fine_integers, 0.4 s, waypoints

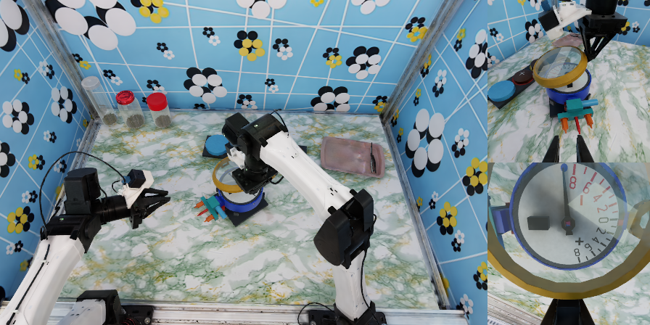R 307 -54 175, 4 2 -100, 60 -80 1, 16. L 254 172 215, 44 -84 -33, -89 -46 0, 15. Camera -93 -31 884, 56 1 -83, 2 -100 1
30731,-5361,17451,-29715,-9917,-660,1578,25353,17187,21484,18513,-11188,13127,1512

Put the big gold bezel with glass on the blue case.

30913,-5352,16284,-29650,-9907,-753,0,25386,17221,21500,18580,-11230,13160,1521
